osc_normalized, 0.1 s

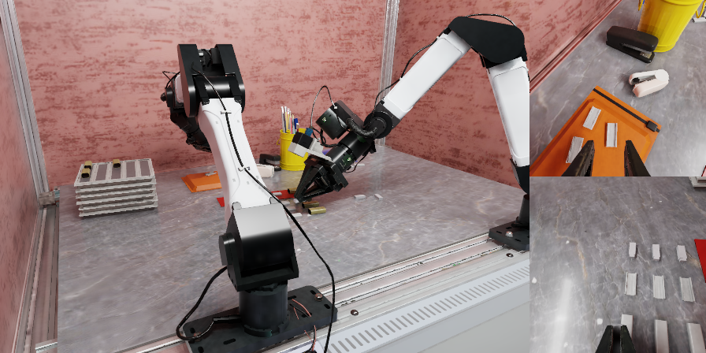R 285 72 53, 1 81 -59, 100 -5 -5, 9. L 583 142 92, 38 -66 -64, -87 -50 0, 29. Camera -370 485 360, 85 -42 -32, -44 -90 0

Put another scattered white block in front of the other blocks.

[-0.011, 0.080, -0.003, 0.001, 0.000, -0.011, 0.95, 0.000, 0.000, 0.000, 0.000, 0.000, 0.000, 0.36]
